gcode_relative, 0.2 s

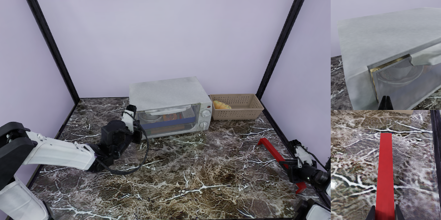R 223 -452 51, 79 15 -59, 20 -98 1, 21. L 364 138 156, 93 -31 -22, -32 -95 -2, 0. Camera -159 22 684, 75 0 -66, -2 -100 -2

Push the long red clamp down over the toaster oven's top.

T1 G91 G1 X0.0 Y0.0 Z0.0 A-0.1 B0.0 C0.1 S0.0
T2 G91 G1 X0.8 Y0.4 Z-0.7 A0.2 B0.2 C-0.1 S0.0
